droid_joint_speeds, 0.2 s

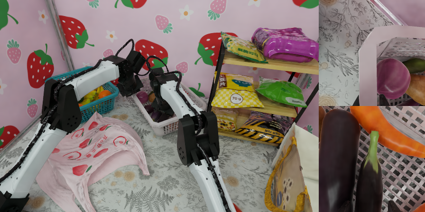R joints 31 157 156 -65 15 42, 538 -27 48, 46 -2 -89, -22 -97 -10, 42. L joints -20 148 146 -59 -19 -58, 584 148 95, 53 14 -83, 60 -76 26, 18. Camera -106 -143 615, 75 18 -63, 23 -97 0

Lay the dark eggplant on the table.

[-0.01, 0.01, 0.03, -0.02, -0.01, -0.01, 0.54, 0.00, 0.00, 0.00, 0.00, 0.00, 0.00, 0.86]
